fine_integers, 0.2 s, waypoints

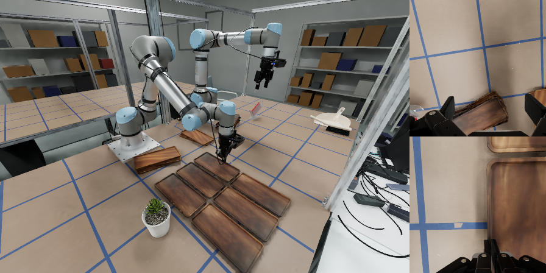R 530 -98 27, 0 0 -100, 1 -100 0, 6. L 505 267 354, -6 -4 -100, -12 -99 5, 87. Camera 958 -691 592, -61 62 -50, 72 70 0
53031,-9755,2745,-31401,-95,-12,597,50475,26707,35395,30929,-1807,-860,8740

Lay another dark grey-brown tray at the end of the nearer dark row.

52854,-9827,2348,-31447,-90,69,2225,50477,26706,35401,30929,-1807,-857,8750
